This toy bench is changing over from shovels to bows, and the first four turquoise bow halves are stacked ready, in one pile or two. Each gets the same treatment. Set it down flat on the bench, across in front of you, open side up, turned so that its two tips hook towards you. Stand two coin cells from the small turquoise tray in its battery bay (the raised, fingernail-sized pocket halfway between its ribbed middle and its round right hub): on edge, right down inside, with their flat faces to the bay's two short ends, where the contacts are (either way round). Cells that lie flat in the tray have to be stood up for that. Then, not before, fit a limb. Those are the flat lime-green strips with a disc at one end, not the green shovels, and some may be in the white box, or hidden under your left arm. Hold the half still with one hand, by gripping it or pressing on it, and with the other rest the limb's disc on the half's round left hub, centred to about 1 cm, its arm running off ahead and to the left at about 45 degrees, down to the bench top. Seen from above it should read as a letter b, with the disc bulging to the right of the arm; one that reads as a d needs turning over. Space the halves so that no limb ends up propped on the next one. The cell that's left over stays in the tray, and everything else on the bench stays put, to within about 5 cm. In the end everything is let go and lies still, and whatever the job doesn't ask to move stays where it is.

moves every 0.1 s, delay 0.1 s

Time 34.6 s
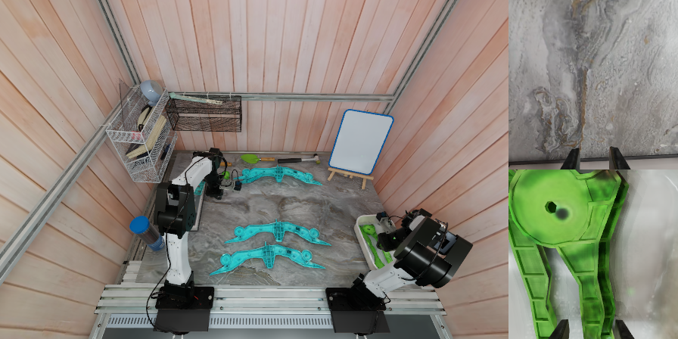C550 R641717326498599511599500513031 L464703379513599501493502400021

L468491513499506495500
L467491514499506495500
L469491511498506495500
L473491511498506496500
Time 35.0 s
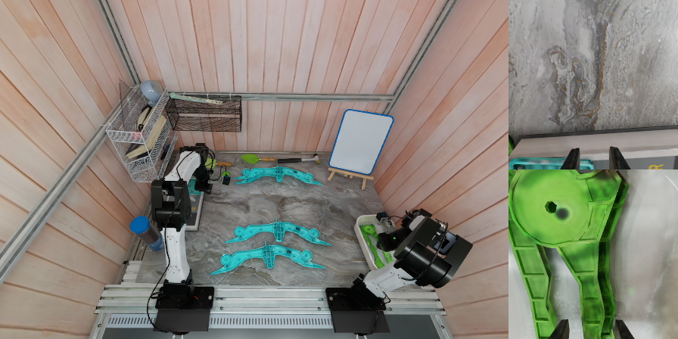C550 R641717326498599511599500513031 L452702387514599502492503400021

L481492505498506496500
L486496501498505496500
L489499498497505496500
L490501499498504496500
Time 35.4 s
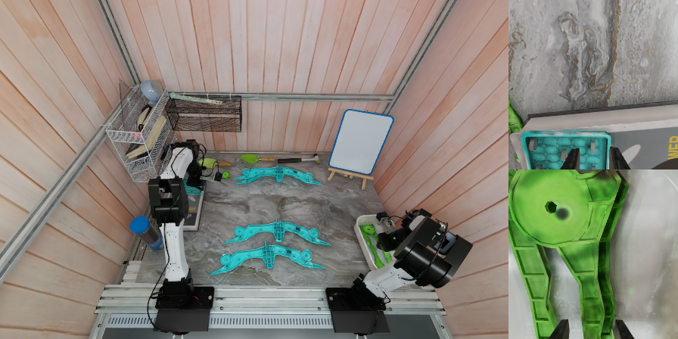C550 R641717326498599511599500513031 L446702390514599501489502401021

L491500500499503496500
L493499500499502496500
L494497501500502496500
L495498501500502496500
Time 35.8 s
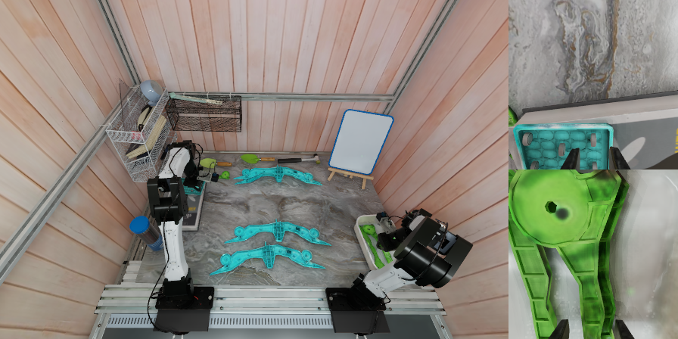C550 R641717326498599511599500513031 L442704391514599500488501401021

L495498500499502496500
L495498501499502496500
L498496500500502496500
L500495498499502496500
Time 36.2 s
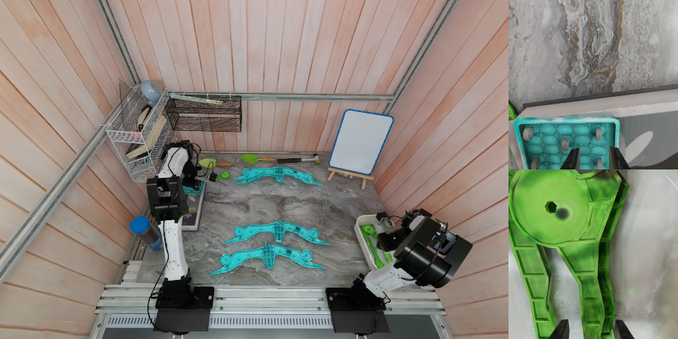C550 R641717326498599511599500513031 L440706392515599499487501401021

L502494497499501496500
L503494497499501496500
L503495497500501496500
L503495497500501496500
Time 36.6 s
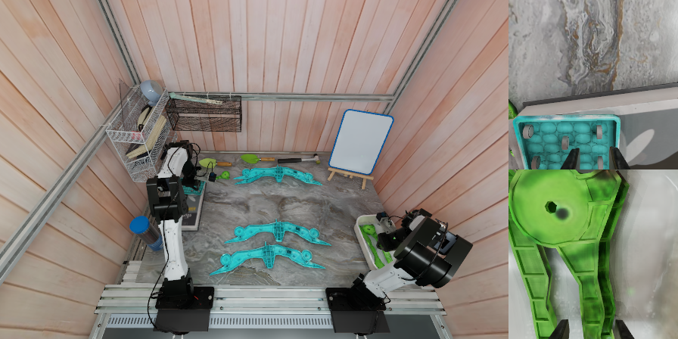C550 R641717326498599511599500513031 L440705392515599499487501401021

L502495497500501497500
L501495498
L501496499
L500496500
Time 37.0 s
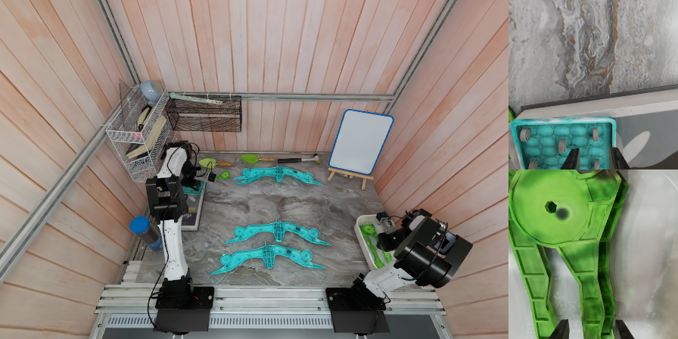C550 R641717326498599511599500513031 L440705391518598498486501401021

L500497501
L499498501
L499498501
L499498501
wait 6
R500500500500500500469 L501503500
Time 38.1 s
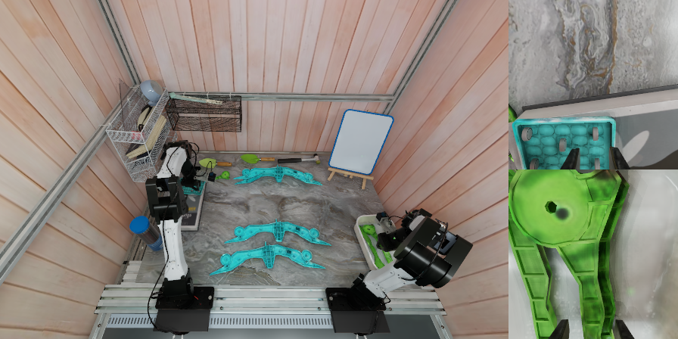C550 R641717326498599511599500513031 L440705391518598498486501401021

R500500500500500500469 L502507499500499500500
R500500500500500500486 L503511498
R500500500500500500486 L505514497499498500500
R500500500500500500486 L505512498
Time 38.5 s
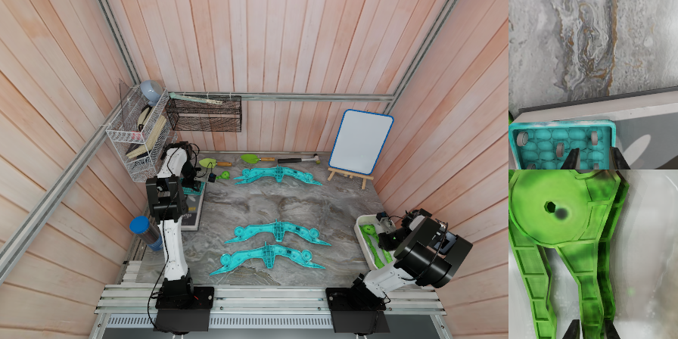C550 R641717326498599511599500513015 L440707390518598497486500401021

L505509500
L504506502
L503502503502499500500
L503500502
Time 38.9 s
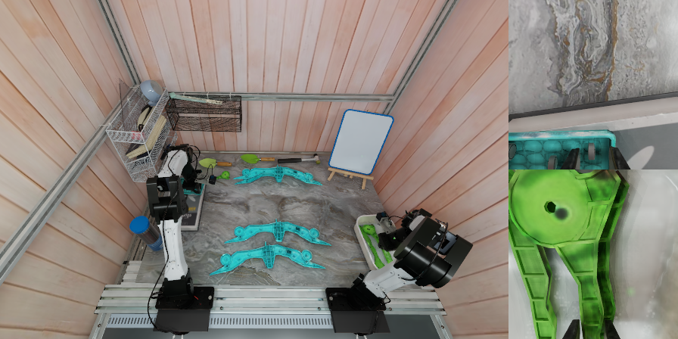C550 R641717326498599511599500513015 L440710390518598497487500401021

L503500501
R500485500 L504500500
R500470500 L504500499
R501466501 L504500499
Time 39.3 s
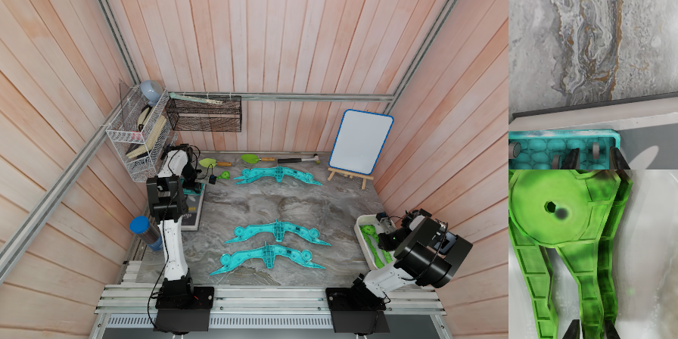C550 R639716325496600509599503513015 L440710391518598498487501401021

R504457504502500498490 L503500499
R502459502 L502498500
R501461501 L502498501
R500471500 L502499501
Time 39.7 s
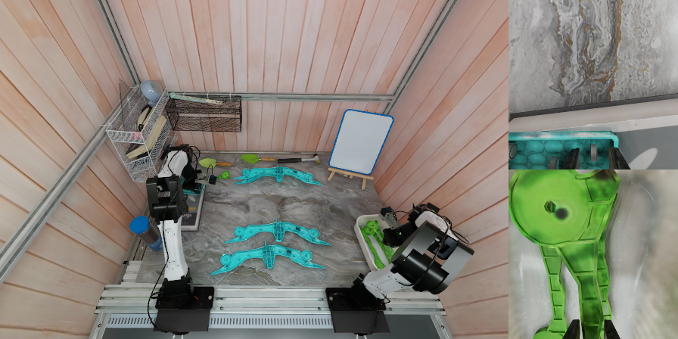C550 R641705326498599510599501513015 L440710391518598499488501401021

R500474500 L502500500
R499477500
R501475501
R503476503503500498490
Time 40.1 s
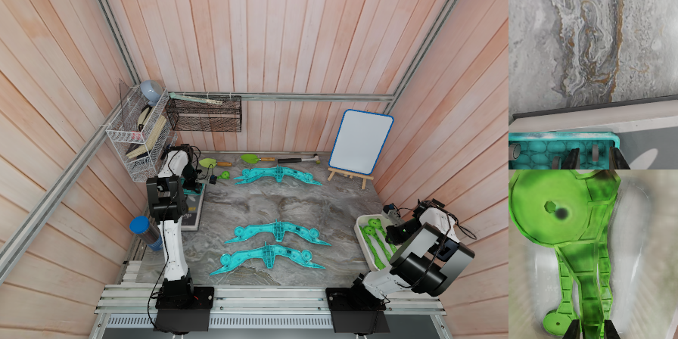C550 R640700326496600509599503513015 L441710391518598499488501401021

R503478502503500498490
R502480503502500498490
R502480503502500498490
R503480504503500498490
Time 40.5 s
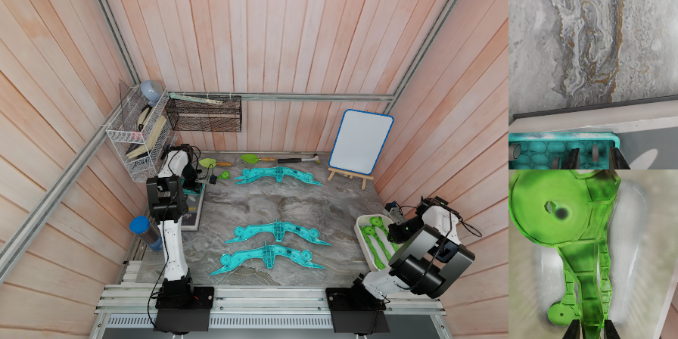C550 R640696325496600508599503513015 L441710391518598499488501401021

R503481503503500498490
R503484504503500497490
R503487504503500497490
R503488504503500497490
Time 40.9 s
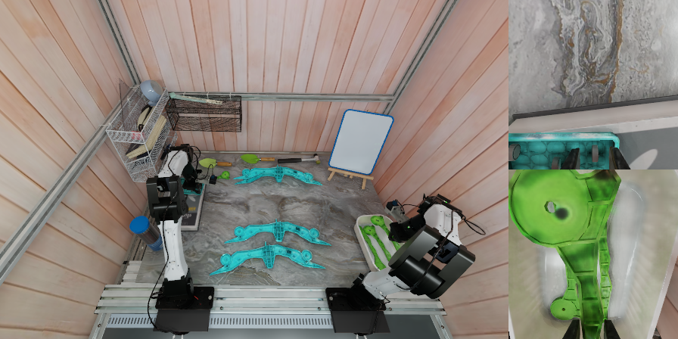C550 R640694325496600508599503513015 L441710391518598499488501401021

R504489504503500497490
R504489504503500497490
R504489505503500497490
R504490504503500497490
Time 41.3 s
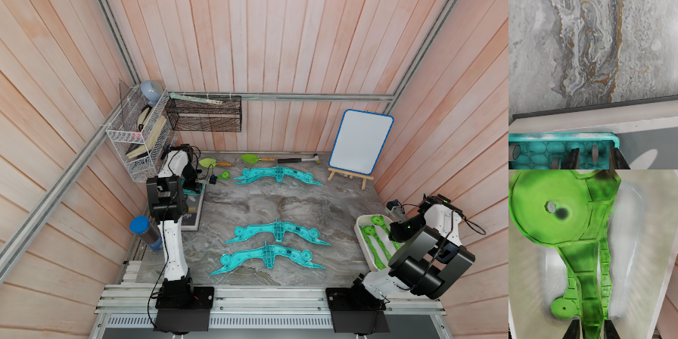C550 R640693326497600509599502513015 L441710391518598499488501401021

R503494503
R501498501
hold
hold
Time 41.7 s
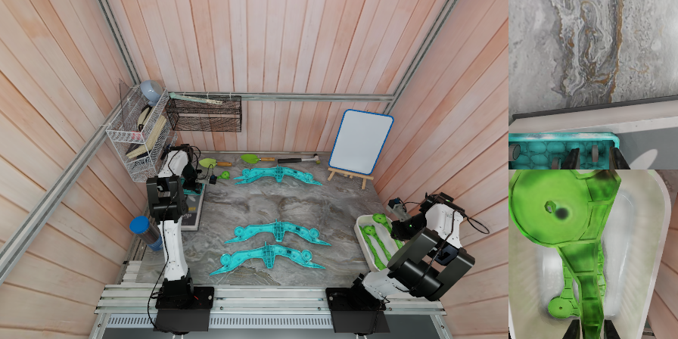C550 R641691326499599511599500513015 L441710391518598499488501401021

R495499513500492500490 L500500500500500500484
R490498525500484500490 L500500500500500500484
R485497536499477500490 L500500500500500500494
R483501538498473501490
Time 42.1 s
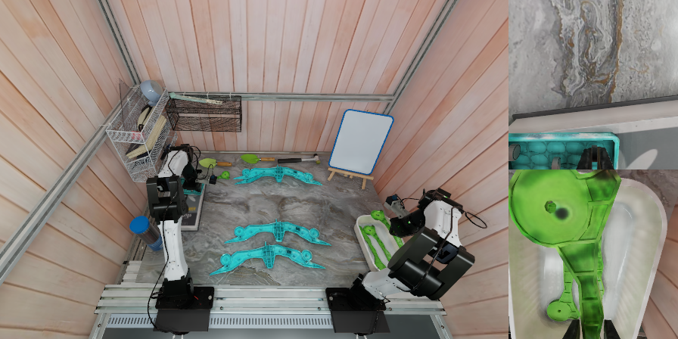C550 R639689333499599512597498524015 L441710391518598499488501401004

R482503536497473501490
R482503534497472501490
R479503534497472501490
R477504533497472501490
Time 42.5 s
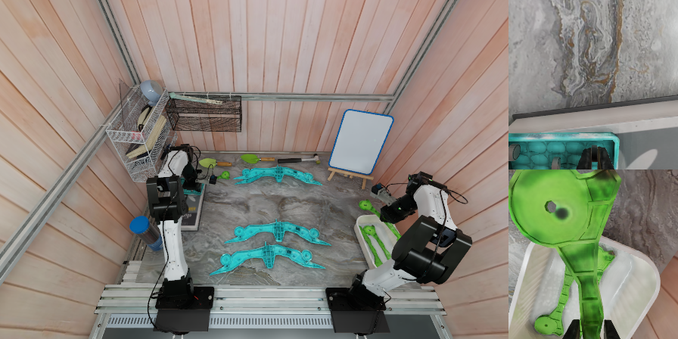C550 R634688346496599511587498550015 L441710391518598499488501401004

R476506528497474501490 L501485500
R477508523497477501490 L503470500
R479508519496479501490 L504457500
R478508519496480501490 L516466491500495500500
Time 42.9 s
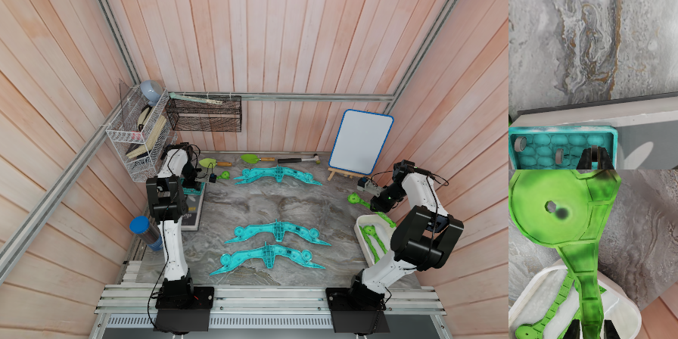C550 R627687356494599510572497569015 L441703392518598501488503401004

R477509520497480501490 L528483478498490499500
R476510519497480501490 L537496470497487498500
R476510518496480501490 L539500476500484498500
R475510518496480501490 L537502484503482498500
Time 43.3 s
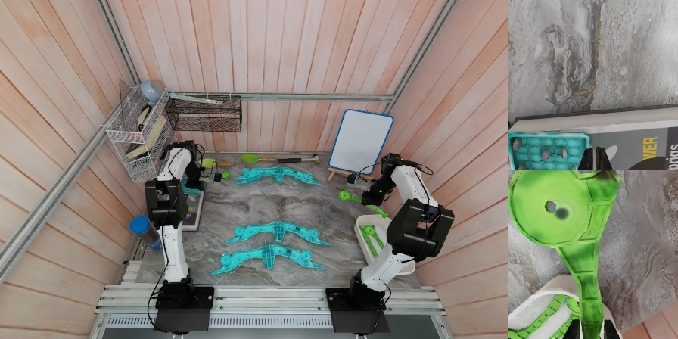C550 R621688364493599508557497582015 L451699382519598498495499400002

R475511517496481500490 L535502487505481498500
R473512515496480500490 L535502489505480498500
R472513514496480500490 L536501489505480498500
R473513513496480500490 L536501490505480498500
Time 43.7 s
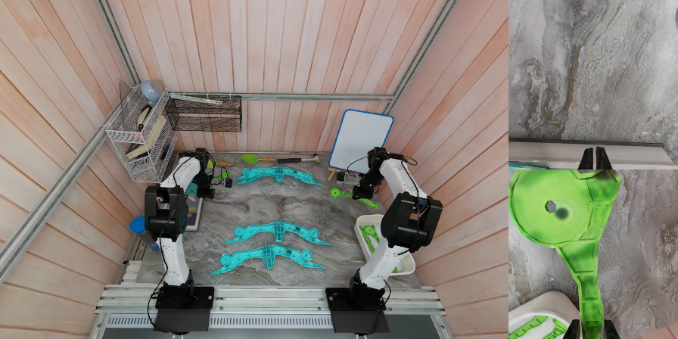C550 R612688371492599507541497591015 L463700373520598503511500401002

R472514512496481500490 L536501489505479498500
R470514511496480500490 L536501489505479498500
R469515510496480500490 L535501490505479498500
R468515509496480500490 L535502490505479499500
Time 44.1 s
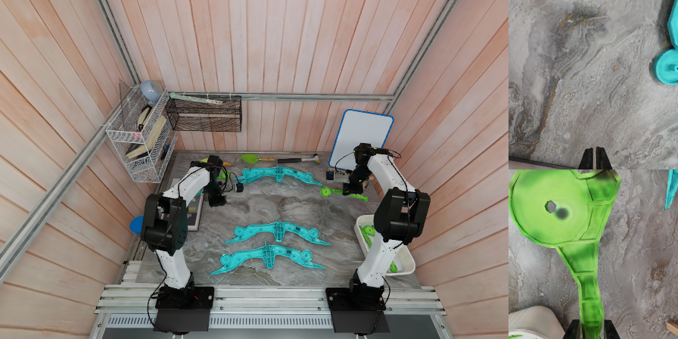C550 R603690377491599505522497597015 L476700364521597507526501403002

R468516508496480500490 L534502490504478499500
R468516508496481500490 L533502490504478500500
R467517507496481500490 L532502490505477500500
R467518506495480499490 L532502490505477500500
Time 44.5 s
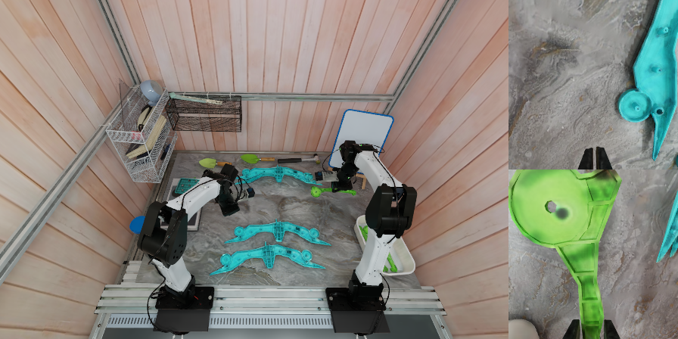C550 R593691381491599504504496600015 L488701355521597510540501408002

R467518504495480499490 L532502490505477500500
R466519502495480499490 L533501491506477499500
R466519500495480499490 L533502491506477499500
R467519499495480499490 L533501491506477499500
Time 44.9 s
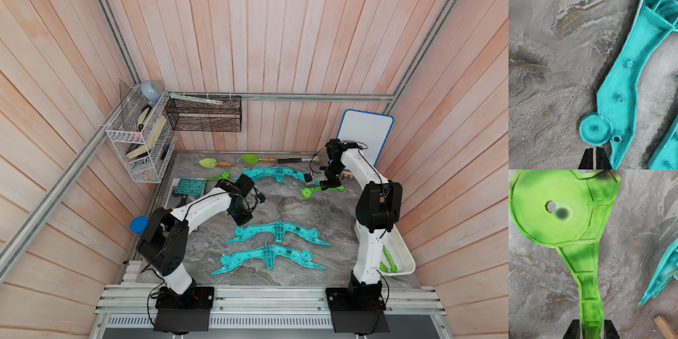C550 R581694385490599502485497599015 L499702347519597515554502416002

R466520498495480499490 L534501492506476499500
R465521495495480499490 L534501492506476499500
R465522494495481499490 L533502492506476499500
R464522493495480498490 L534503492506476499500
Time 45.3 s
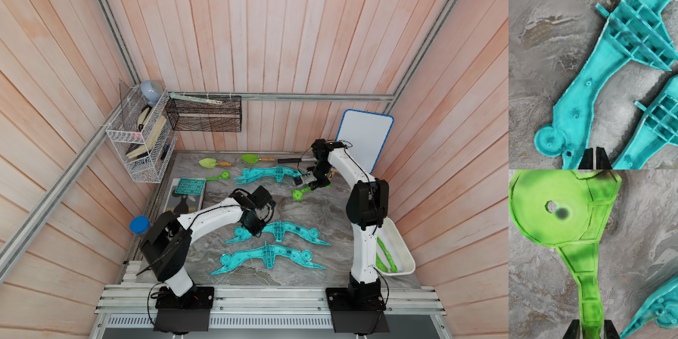C550 R570696386490600500466497594015 L511702338518596519566502425002

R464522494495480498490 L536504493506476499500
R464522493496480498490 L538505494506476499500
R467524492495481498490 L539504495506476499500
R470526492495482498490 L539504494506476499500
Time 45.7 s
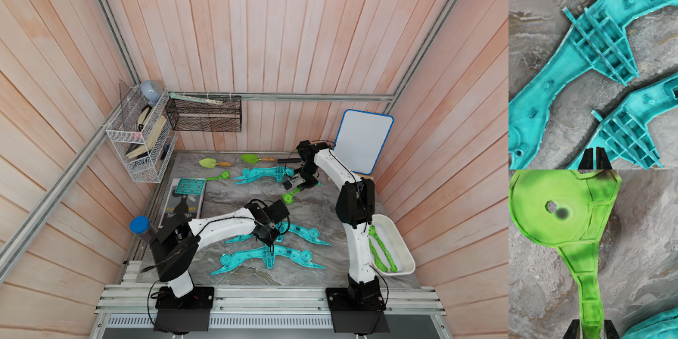C550 R557699386490599498449496586015 L522703330516596523578502437002

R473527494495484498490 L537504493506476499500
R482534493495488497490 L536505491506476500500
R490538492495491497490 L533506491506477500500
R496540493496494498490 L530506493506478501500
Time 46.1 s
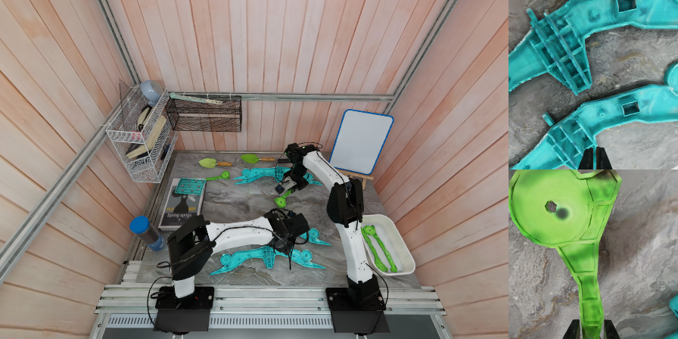C550 R549703387491599497439497579015 L533703323514596526586501450002

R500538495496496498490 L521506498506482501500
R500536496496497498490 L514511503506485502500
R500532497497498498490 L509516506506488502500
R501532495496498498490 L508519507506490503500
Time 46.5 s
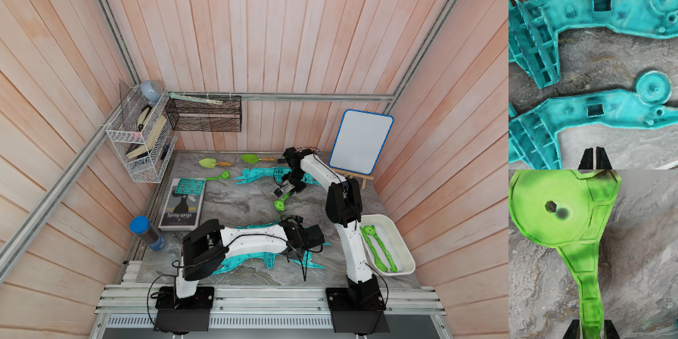C550 R548709387490599497437496578015 L540705318512595528593500463002

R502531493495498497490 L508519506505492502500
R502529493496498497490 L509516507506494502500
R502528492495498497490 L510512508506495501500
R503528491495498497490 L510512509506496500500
